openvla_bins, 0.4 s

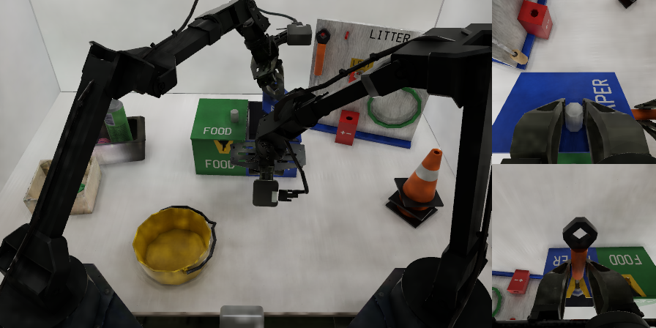R 47 15 856, 4 34 94, -100 -4 5, 20. L 80 -160 872, 42 67 62, -5 69 -72, 18. Camera 697, 0 -72 -70

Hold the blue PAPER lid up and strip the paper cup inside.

126 142 114 128 128 128 0 128 129 129 127 128 128 45
